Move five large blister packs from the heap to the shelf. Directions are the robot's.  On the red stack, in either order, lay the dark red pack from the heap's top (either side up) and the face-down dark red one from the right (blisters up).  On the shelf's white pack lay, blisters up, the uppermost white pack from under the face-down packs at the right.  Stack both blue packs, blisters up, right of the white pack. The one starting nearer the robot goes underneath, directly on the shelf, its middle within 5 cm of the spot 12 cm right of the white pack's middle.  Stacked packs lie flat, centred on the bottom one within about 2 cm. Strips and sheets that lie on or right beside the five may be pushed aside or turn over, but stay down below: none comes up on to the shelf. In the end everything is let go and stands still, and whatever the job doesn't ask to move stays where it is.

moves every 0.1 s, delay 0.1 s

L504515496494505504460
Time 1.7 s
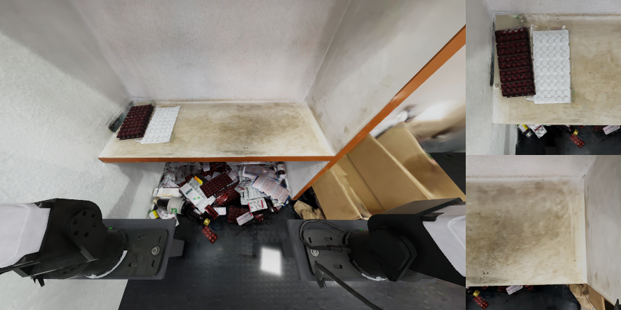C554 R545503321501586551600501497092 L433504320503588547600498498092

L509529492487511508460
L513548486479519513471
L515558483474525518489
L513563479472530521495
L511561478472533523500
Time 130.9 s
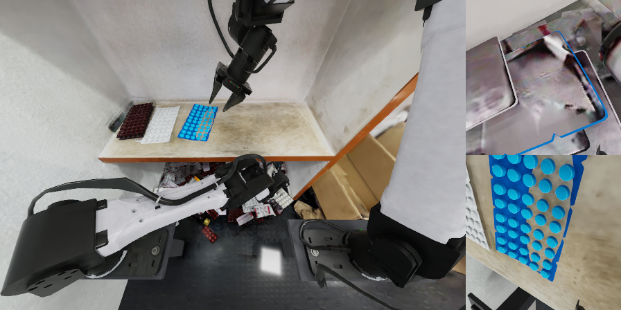C554 R488561339442581488581558498043 L548669341522554581587526459063

L485502497498500504500
L485502497498500504500
L485502497498500503500
L488502498499500503500
L488502498498500503500
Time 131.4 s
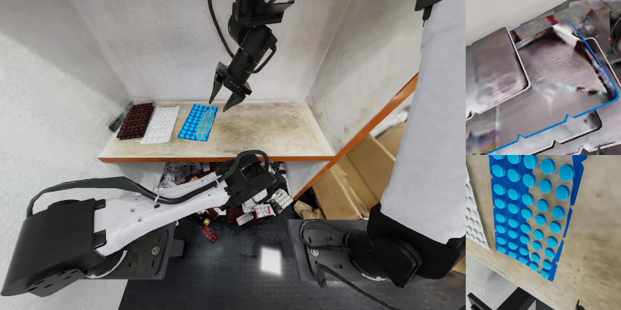C554 R488561339442581488581558498043 L545669339522555581587526459063

L487502497498500504500
L488502497498500504500
L490502499499500503500
L492502500499500503500
L492502500498500503500
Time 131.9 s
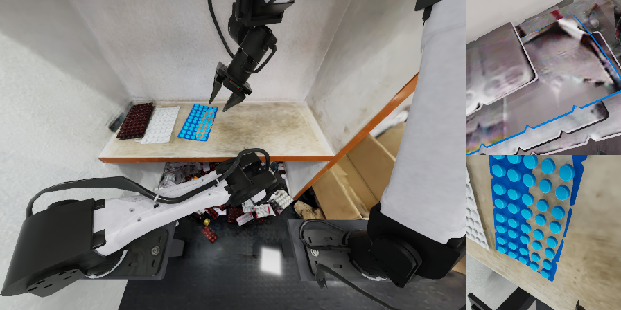C554 R488561339442581488581558498043 L543669338521555581587527459063

L493502500498500503500
L493502500499500503500
L494502500
L495502501
L496502501
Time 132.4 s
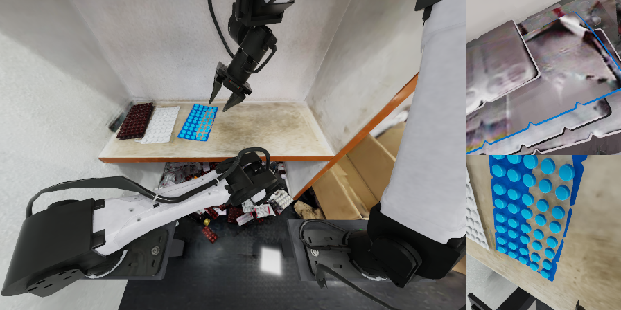C554 R488561339442581488581558498043 L543669338521555581587528459063

L497502500
L497502500
L498502500
L499502499
L499502499
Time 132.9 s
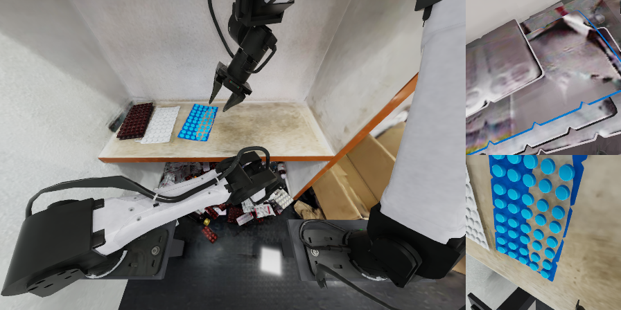C554 R488561339442581488581558498043 L542669339520555581587528459063

L499502499
L499502499
L499502499
hold
L499502499
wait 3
L503495499498503503525
L508488499497505505525
L517483499496509506512
L527481497497512505500
L533482500499513504500
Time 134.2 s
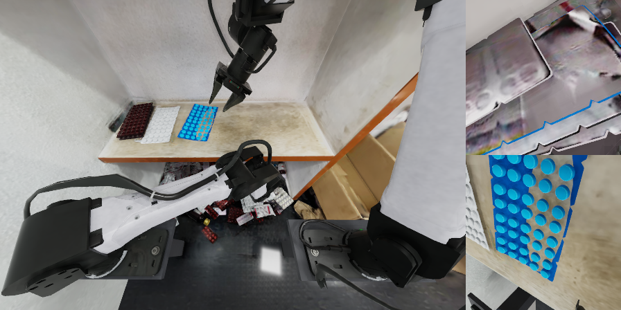C554 R488561339442581488581558498043 L541667339517560578583534456087

L538481504502513502500
L543482508504512500500
L545485512505510498500
L535493511503505498500
L519507505500501501500
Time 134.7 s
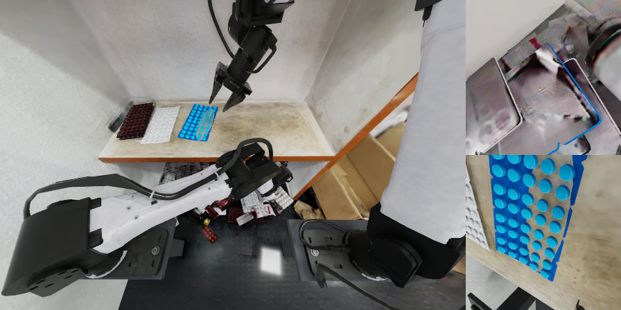C554 R488561339442581488581558498043 L551663343523560577575539447087

L509514501
L508512501501501497500
L509508502501502496500
L506511501500503497500
L503510499500503498500
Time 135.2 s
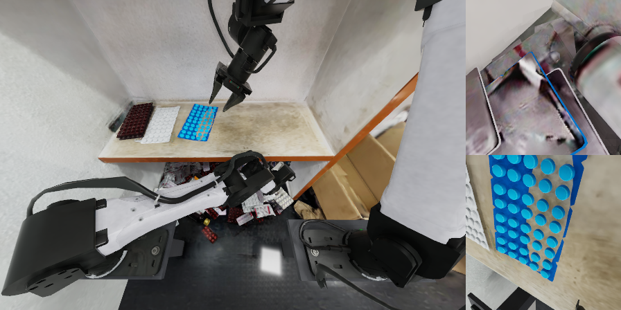C554 R488561339442581488581558498043 L554667344522561576574540446087

L501508499
L499508497
L499508497
L496508497
L493508497500500499500
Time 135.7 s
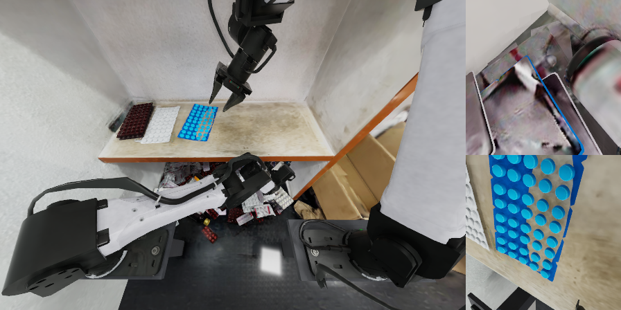C554 R488561339442581488581558498043 L555667345524560576574540445087

L490508495500499499500
L487508493501499499500
L485508492500498500500
L484507492500497502500
L484507492499497503500
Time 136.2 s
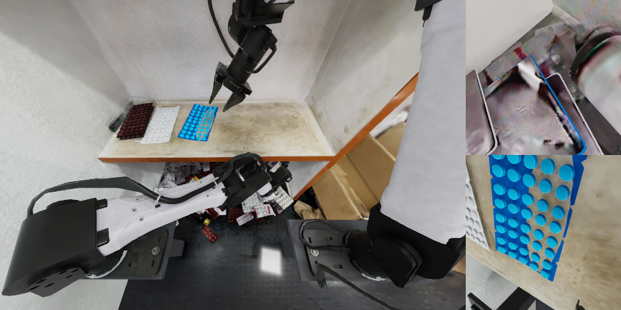C554 R488561339442581488581558498043 L554667344526557578576538446087

L483507492499496503500
L484507491499496503500
L483507490498496503500
L485507491499496504500
L486506491498496504500
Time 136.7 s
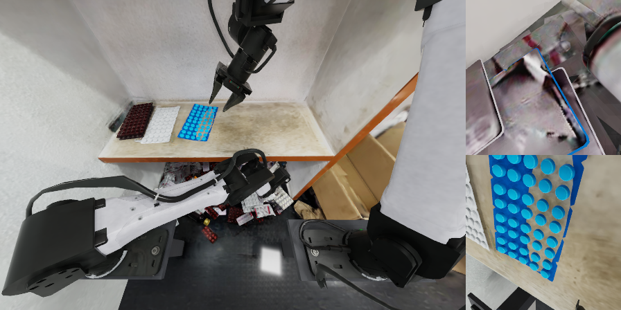C554 R488561339442581488581558498043 L550667343524558578577537448087

L485506491498496504500
L487505491499496503500
L490505492499497503500
L491505493500498503500
L492505493500498504500
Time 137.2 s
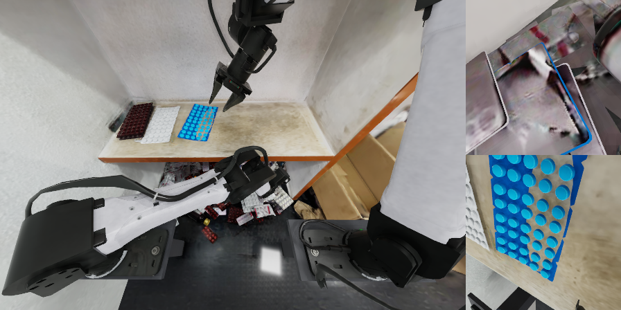C554 R488561339442581488581558498043 L548667343522559578579537450087

L492505493500499504500
L492504493500499503500
L493505494500499503500
L494505496
L496505496
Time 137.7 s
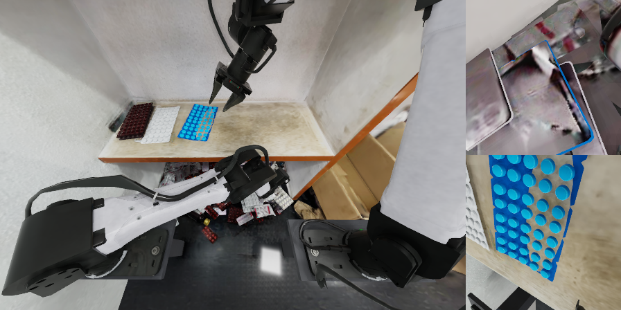C554 R488561339442581488581558498043 L547667342520559578579538452087

L497505497
L497505497
L498505497
L498504497
L498504497
L498504497
L498504497
L498504498
L498504497
L498504498
L498504498
L498504498
L498504498
L498504498
L498504498
L498503498
L498504498
L499503498
L499503498
L501497495498500498500
L505491493498500496500
L508486490497497490500
